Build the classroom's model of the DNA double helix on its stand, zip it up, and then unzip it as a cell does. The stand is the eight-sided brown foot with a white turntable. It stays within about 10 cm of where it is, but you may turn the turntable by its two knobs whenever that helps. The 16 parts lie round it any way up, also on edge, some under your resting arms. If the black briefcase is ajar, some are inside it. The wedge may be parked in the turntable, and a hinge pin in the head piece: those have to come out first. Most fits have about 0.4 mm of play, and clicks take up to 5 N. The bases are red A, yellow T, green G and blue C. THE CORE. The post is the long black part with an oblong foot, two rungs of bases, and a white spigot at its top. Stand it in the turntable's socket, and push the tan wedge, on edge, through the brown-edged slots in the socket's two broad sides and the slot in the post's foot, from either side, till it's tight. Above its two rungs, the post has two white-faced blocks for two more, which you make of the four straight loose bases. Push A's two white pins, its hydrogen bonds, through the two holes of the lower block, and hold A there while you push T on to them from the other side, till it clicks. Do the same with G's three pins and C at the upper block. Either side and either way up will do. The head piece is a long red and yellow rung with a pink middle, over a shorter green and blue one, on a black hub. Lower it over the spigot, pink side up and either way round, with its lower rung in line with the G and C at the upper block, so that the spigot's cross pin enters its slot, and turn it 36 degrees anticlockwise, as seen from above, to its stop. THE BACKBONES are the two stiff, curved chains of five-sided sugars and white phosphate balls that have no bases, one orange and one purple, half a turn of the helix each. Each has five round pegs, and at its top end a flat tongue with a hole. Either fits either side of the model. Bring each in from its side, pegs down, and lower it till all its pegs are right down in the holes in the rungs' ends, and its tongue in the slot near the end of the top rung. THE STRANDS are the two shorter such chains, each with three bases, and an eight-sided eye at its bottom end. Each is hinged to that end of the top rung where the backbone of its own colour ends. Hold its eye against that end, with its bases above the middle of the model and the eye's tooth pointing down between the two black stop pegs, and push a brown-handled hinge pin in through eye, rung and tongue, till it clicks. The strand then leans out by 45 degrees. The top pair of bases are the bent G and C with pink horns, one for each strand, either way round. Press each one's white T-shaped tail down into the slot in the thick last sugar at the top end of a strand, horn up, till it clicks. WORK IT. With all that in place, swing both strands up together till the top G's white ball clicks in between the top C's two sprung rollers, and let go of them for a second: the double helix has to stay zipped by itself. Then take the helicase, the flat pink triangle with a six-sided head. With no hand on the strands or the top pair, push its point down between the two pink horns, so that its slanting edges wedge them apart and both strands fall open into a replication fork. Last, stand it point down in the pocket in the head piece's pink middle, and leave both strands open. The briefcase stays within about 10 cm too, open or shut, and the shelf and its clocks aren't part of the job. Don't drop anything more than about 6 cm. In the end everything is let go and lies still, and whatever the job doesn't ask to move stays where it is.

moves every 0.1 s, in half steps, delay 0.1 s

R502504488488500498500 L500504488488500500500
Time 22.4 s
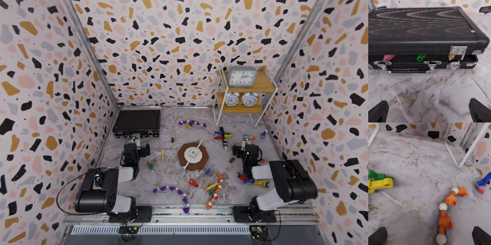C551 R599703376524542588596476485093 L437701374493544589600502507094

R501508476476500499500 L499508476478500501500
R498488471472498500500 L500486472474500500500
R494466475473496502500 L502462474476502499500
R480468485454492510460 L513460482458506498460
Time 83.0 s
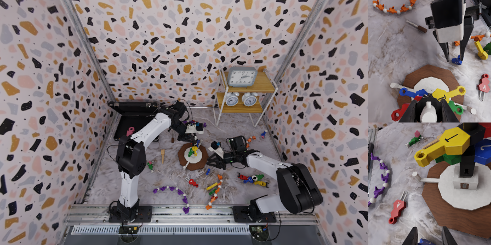C551 R536697343417555507527530591025 L520676363568571485477502403028

L499488496
L498486498
L500488498
L500496500
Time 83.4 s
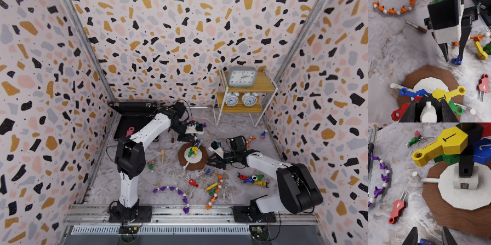C551 R536697343417555507527530591025 L520674362569571486477503403028

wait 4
L500504500
L500506500498500502490
L502508500
L502512500
L502514502
L502516502496500501490
L502518502
L502518502493500503490
L502518502493500503490
L502518502494500501490
L502518502494500501490
L502518502494500501490
L502516502
L500512502
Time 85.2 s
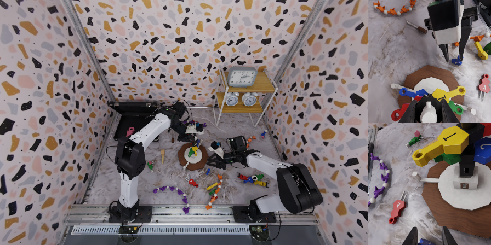C551 R536697343417555507527530591025 L520675362569571486477503403028

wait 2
L500494498
L500494498
L502494498
L502494500
L502494500
L502494500
L502496498
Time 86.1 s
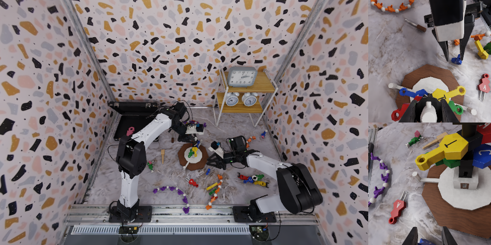C551 R536697343417555507527530591025 L520676362568572485477501403028

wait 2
L498512502500500502490
L495524503501498504490
L495528503
L496534501
L496532501
L494530499499498504490
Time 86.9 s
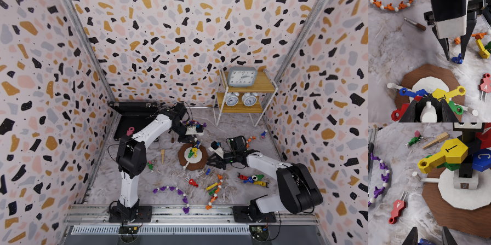C551 R536697343417555507527531591025 L520679362568572485477501403028

L494530497
L492526497
L493526495
L491524495497498504490
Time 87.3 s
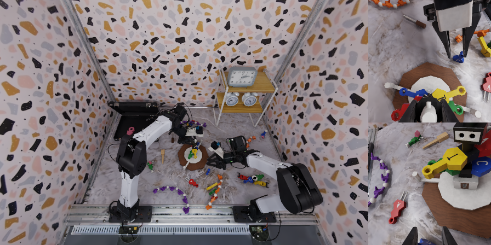C551 R536697343417555507527531591025 L520682362568572485477501403028

L491522493
L491520493497498506490
L493520493497500506490
L491520495497498506490
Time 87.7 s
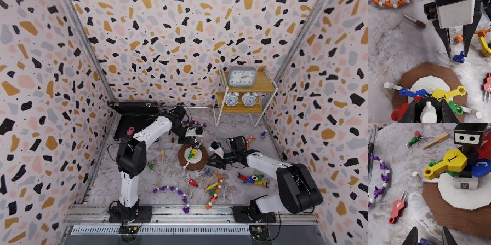C551 R536697343417555507527531591025 L520682363569571484477501403028

L491520495497498506490
L491520495497498506490
L491520493497498508490
L493520495497498508490
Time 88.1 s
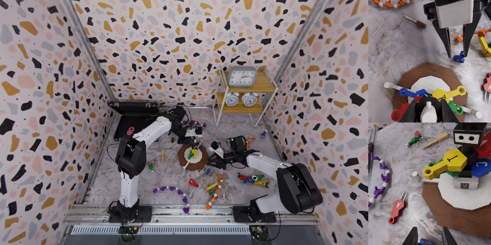C551 R536697343417555507527531591025 L520682363569571485477501403028

L492518497499498508490
L492518497497498508490
L494518499497498508490
L494518499497500508490
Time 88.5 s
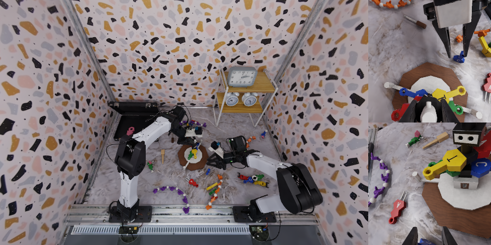C551 R536697343417555507527531591025 L520682362569571485477502403028

L494518499497500508490
L494518499497500508490
L494516499497500508490
L494516499497500508490
L494516497497500506490
L494514497497500506490
L494514497497500506490
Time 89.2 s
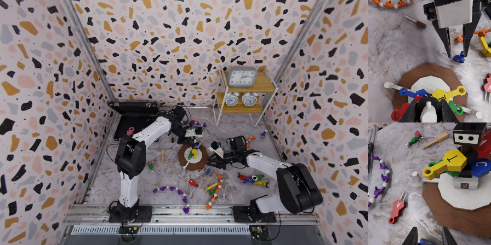C551 R536697343417555507527531591025 L520682362569571485477501403028

L494514497497500506490
L494514497497500506490
L494514497497500506490
L494514497497500506490
L494514497497500506490
L494514497497500506490
L498508498497500504490
L500500500500500500490
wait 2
L500502500500500502516
L500502502500500502516
L500502500500500500514
L508482503503500492500
L511466506508502489500
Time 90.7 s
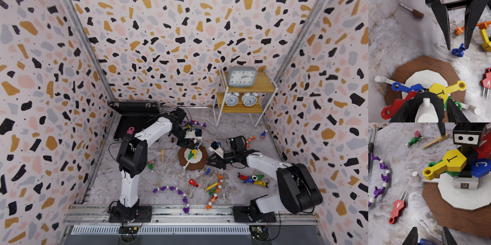C551 R536697343417555507527531591025 L518687362565574483478496402043

L513462508510502487500
L501452510512498488500
L490442511512496486500
L482440512512494488500
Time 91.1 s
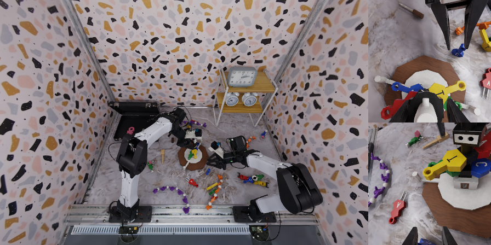C551 R536697343417555507527531591025 L518685362566574484478499402043

L478446509510494489500
R516480488481502491513 L470458510507490491500
R530462476464506481513 L466464509503488492500
R535424495457522459507 L437458513501476494500
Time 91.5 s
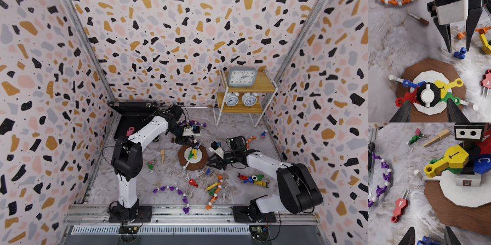C551 R537697342418557504528535589034 L516679363569572490481504402043

R536400513460534440500 L414450520499466496500
R531392521467546420500 L376442516497450495500
R530400514471556409500 L357438514497442495500
R528408516485568411500 L343444497495436495500
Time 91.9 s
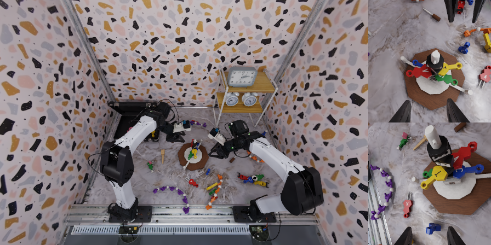C551 R538677348434575507549535580038 L501672366571571502500503400043

R530410529498578415500 L342448491497434495500
R491436561524590435500 L342462473495430495500
R450456594547596454500 L344470461493428495500
R417484587559594472500 L350482446495424493500
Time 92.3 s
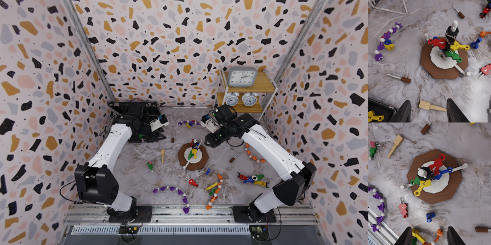C551 R532662354468591525578511561038 L475663363568568528536502407043

R399482584569592486500 L357488439497424493500
R382460562578586505500 L384498439501434496500
R368438544588580523500 L406502448502444498500
R357452522582564536500 L433510460500458498500
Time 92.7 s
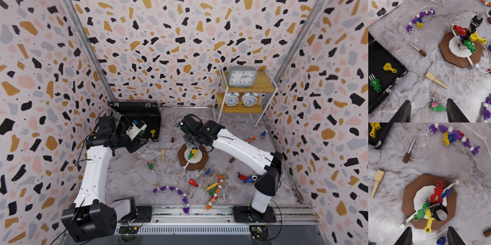C551 R508665359493581558595488529038 L451660352553565555571502430043

R351474509575552543500 L448514468498466498500
R368524515557536539500 L466514483498478500500
R383560524543526535500 L481510493498488500500
R409586527534520527500 L488508500498492502500
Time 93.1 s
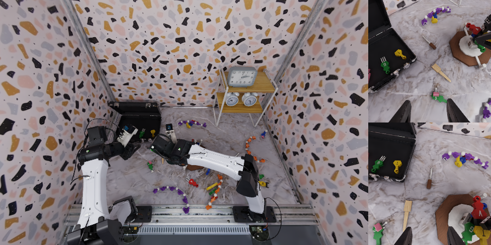C551 R486670356492564576599495514038 L446660348546564561579501439043

R428604526531518521500 L490508503498494502500
R449592517526516514500 L490508503498494502500
R463572507523512511500 L490508503
R469550502521510511500 L490506503
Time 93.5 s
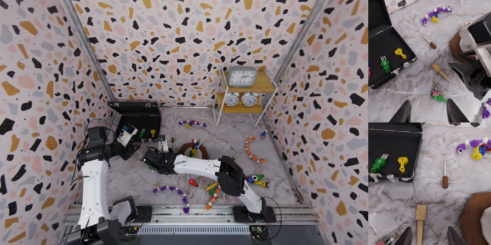C551 R475693358494558581600498509038 L446661347546565561580500440043

R475542504520510513500 L492504503
R481542505519510509500 L495500503
R491546505516508504500
R495544503514508500500
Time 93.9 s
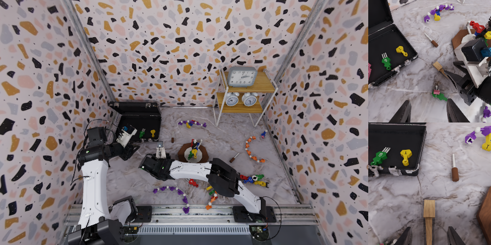C551 R472701357493555583600501508038 L445662347544565561581500441043

R498540502514508500500
R498540502514508500500
R502544500514508500500
R504528503512506500500
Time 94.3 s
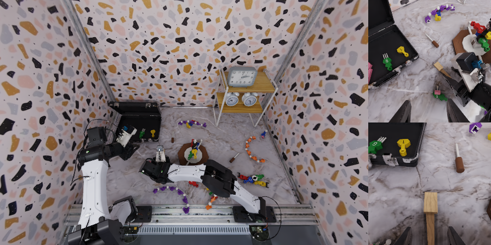C551 R471709357493554584600500508038 L445661348544565562581501442043

R503510505512506502500
R501492506512506502500
R501488506512506502500
R503490507512506500500
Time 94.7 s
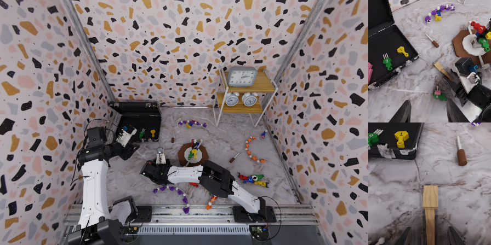C551 R472713356494554584600500508038 L445661348544565562581501442043

R503490507512506500500
R503492505510506499500
R504496503506504499500
hold
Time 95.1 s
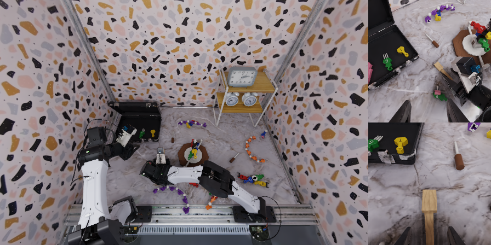C551 R472712357495550586600500505038 L445661348544565562581501442043

hold
hold
hold
hold
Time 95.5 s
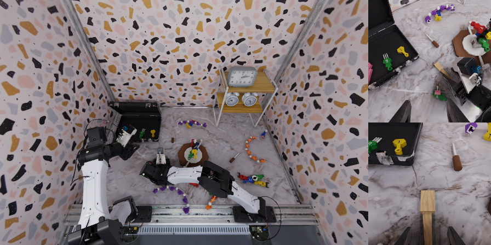C551 R472711357496550587600500505038 L445661348544565562581501442043

R490508517499498504500
R484512530499496504500
R480516538499494506500
R486514538499494504500
R492508539
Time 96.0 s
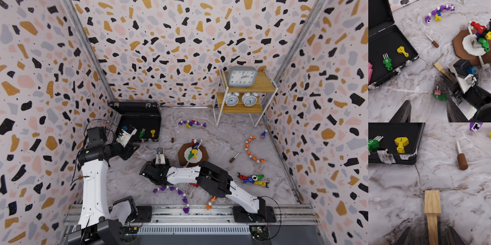C551 R471714360495549587600501506038 L445661348544565562581501442043

R493506531498496502500
R494510525
R493510521
R495510521496498501500
